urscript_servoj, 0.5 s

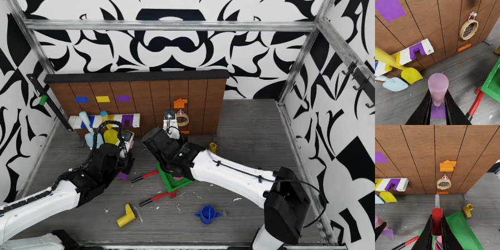R joints 56 94 76 -27 45 34, 339 -17 238, 86 3 -51, 4 -100 0, 16. L joints -36 68 34 4 -20 2, 327 146 162, 85 -18 -49, -32 -93 -21, 23. Camera -127 -58 870, 63 -2 -78, 0 -100 2
servoj([0.9821, 1.6339, 1.3323, -0.4698, 0.7773, 0.5867]) # right
rq_move(212) # right
servoj([-0.6238, 1.1847, 0.5945, 0.0662, -0.3523, 0.0421]) # left
rq_move(193) # left

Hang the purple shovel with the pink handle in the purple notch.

rq_move(250) # right
servoj([-0.6668, 1.2686, 0.5818, 0.4348, -0.6852, -0.1910]) # left
rq_move(223) # left
